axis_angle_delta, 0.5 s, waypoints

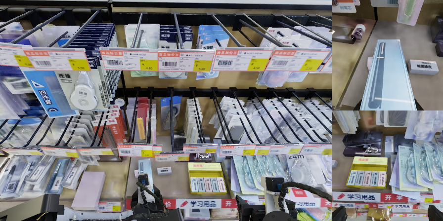R 108 -274 215, 84 -1 -54, 0 -100 2, 93. L 200 41 81, 88 10 -46, 14 -99 4, 50. Camera -63 -7 737, 71 -4 -70, -4 -100 2

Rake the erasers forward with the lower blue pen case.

right position: 0.0 0.0 0.0
left position: 0.1 5.7 0.1; rotation: 0.11 -0.94 0.31 12.5; gripper: 1.0
